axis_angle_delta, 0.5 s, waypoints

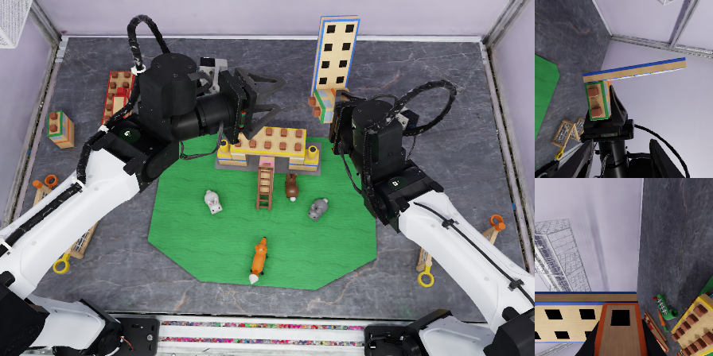R 412 -138 225, 90 21 -38, -40 5 -91, 31. L 368 -19 305, 47 -83 -29, 29 -17 94, 50. Camera -1 -28 863, 38 3 -93, 3 -100 -2

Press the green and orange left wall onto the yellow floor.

right position: 0.5 0.2 4.4; rotation: 0.60 -0.78 -0.14 9.2; gripper: 0.0
left position: 2.3 -3.5 -1.4; rotation: 0.08 0.08 0.99 1.0; gripper: 5.1
